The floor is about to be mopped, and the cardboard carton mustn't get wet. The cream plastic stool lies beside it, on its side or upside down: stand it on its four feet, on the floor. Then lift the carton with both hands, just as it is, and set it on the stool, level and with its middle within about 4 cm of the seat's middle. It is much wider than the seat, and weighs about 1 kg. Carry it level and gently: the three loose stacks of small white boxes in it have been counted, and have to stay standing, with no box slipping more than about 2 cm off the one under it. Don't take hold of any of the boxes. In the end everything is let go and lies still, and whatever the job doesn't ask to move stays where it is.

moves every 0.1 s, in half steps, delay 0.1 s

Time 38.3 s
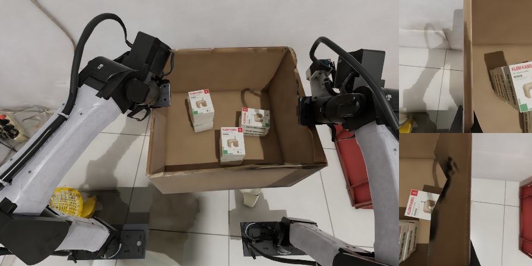C560 R575622333505580560600494501005 L477617343500583555600498503005

R572530494493500512496 L574522500497500512496
R568532495493500512496 L570520500497498512496
R554530501493500514496 L558522505497498512496
R544538508495498514495 L546532508499498510496
R533544512495496514495 L534536510501498510496
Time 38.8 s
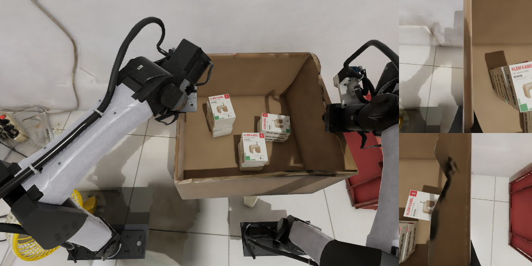C560 R591623329506580559600493499005 L492618339500584554600498502005

R527546513497496516495 L529536512501498512496
R515544515495498516495 L517534515501498512496
R507550516495498516495 L509540518501498512496
R503550518497498516495 L505540518501498512496
R503552516495498516495 L505546516501498512496
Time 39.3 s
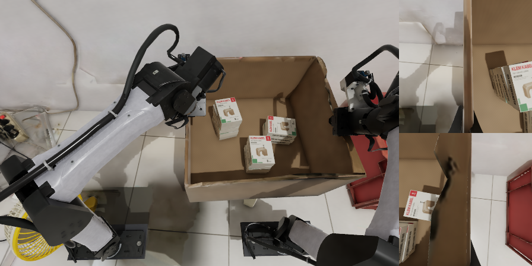C560 R595625328506580560600493500005 L497620338500584554600498503005

R503550510493498516495 L505546514499500512496
R504550508493498516495 L505548514499500512496
R499552510493498516495 L503548514499500512496
R499554510493498516495 L501550514499500512496
R497550510493500516495 L499546514499500512496
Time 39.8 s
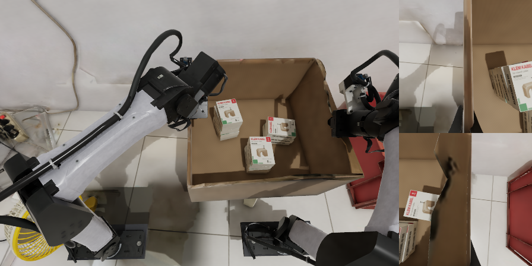C560 R596628329506580560600493500005 L498623338500584554600498503005

R496544508495500516495 L499540514501500512496
R496540508495500516495 L497534514501500512496
R496536508495500516495 L497530514501500512496
R496532508495500516495 L497528512501500512496
R496532508495500516495 L497528512501500512496
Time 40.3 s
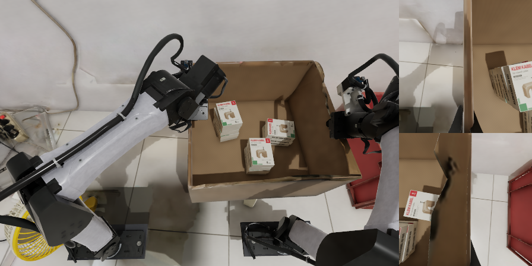C560 R597630329506580560600493500005 L498625338500584554600498503005

R494532508495500516495 L497526512501500512496
R492530508495498516495 L494522510499500512496
R490524505495498516495 L492518508501500512496
R488514503497500512495 L490512505501500510496
R488512503497500510495 L490512505499500510496
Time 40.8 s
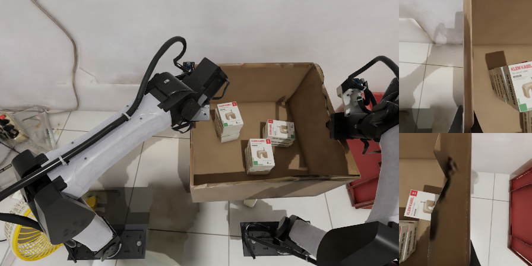C560 R598633330504581559600494500005 L499627339500584554600498503005

R488510501497500510495 L492512504499500510496
R488510501499500510495 L494512504499500510496
R490508501500500508495 L494512502498500508496
R490504499500500506495 L494510498498502506496
R492502500 L496510498
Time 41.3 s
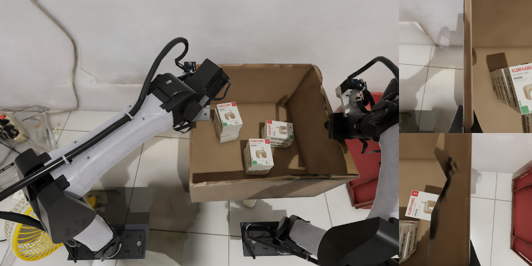C560 R597634330503581558600496501005 L499627340497583555600501503005

R492502500 L496510498
R492502500 L496510498
R492502500 L496510498
R492502500 L498508498
R492502500 L498508498
R492502500 L498508498
R494502500 L498508498
R494502500 L498508498
R492502500 L498508498
R492502500 L498508498
R492502500500500504540 L498508498496502502540
R494502500500500504540 L498508498496502502540
R496500500500498500540 L498506498498500502540
R502496500500494492540 L500500498498502500540
R504496498500494492540 L500498498500502500540
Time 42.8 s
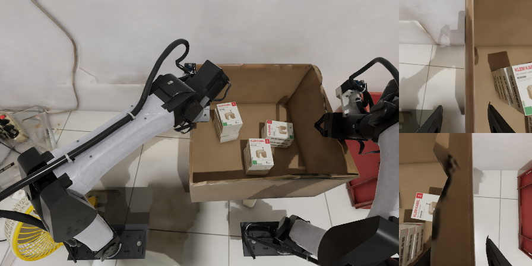C560 R595635330500581558600503497060 L499628340496584555600502503061

R506496498500494492522 L502498498500502498521
R506496498500494492506 L502498498500500498505
R504496498500496492500 L502496498
R504496500500498494500 L502494500
R504496498 L502494500
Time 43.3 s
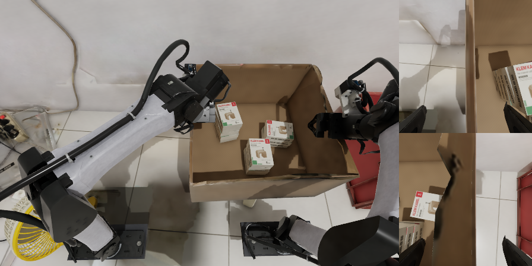C560 R596635330500581558600501499091 L499629340496584554600503503090

R504496498 L502494500
R504496500 L502494500
R502484498 L502484496
R500474494 L502474492
R503450490 L505450488
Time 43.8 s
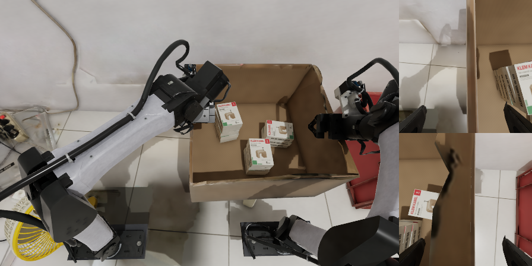C560 R596635329500583557600500500091 L498629339495584553600504503090

R504426492506500496500 L511426487504500494500
R508412490508500496500 L515414485506500492500
R510412491508500496500 L517414483506500492500
R510426493508500498500 L519430485504500494500
R506440498506498500500 L521444489504500496500
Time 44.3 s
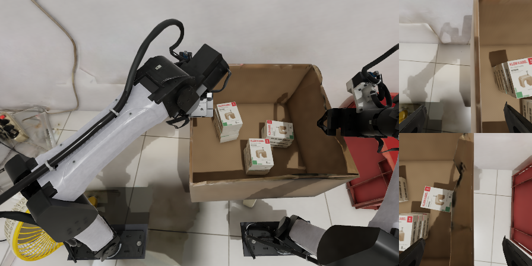C560 R596622324501583556600499499091 L496615335495585553600504503090

R504464504 L518468495
R503480510 L518484499
R502490508 L514494501
R502492508 L512496501
R502492508 L512494499
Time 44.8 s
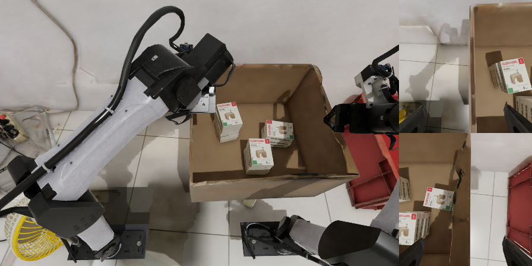C560 R596617324502582557600498500091 L497611334496585553600503503090

R502490508 L512494499
R500492506 L508496500
R500494504 L502496502
hold
hold
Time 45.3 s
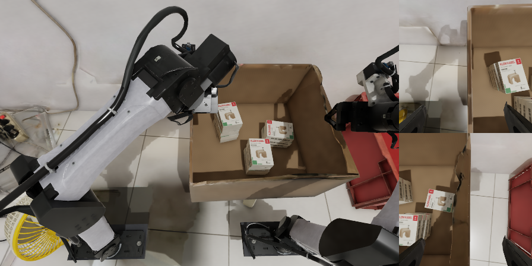C560 R596616325500581558600499500091 L498610334496584554600502503090

hold
hold
hold
hold
hold
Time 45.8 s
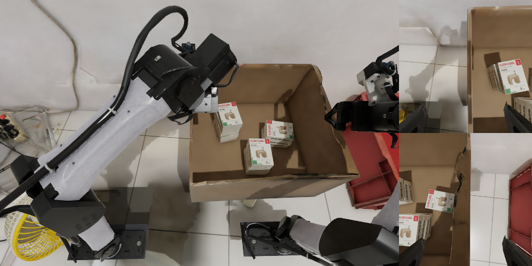C560 R596616325500581558600500500091 L498610334496584554600502504090

hold
hold
hold
hold
hold
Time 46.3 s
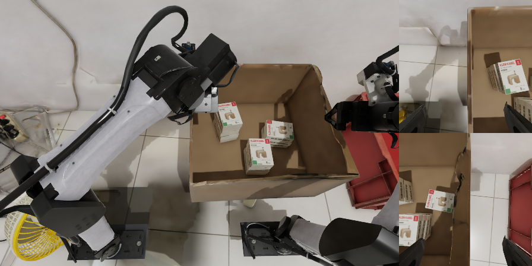C560 R596616325500581558600500500091 L498610334496584554600502504090

hold
hold
hold
hold
hold
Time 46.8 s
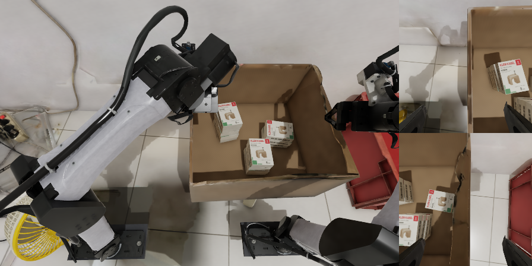C560 R596616325500581558600500500091 L498610334496584554600502504090

done
